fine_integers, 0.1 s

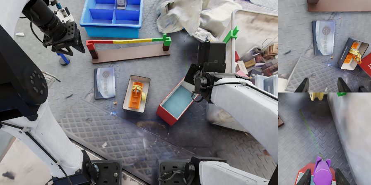R 333 -230 165, 54 -31 -78, -48 -88 1, 38. L 395 222 234, 3 -21 -98, 11 -97 21, 44. Camera 56 4 659, 39 0 -92, -1 -100 0
33253,-22972,16484,27273,-6885,9416,3757,39464,22151,23410,29288,1601,290,4379

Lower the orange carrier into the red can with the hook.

33687,-23084,16484,27242,-6812,9839,3632,39465,22150,23412,29287,1611,282,4406
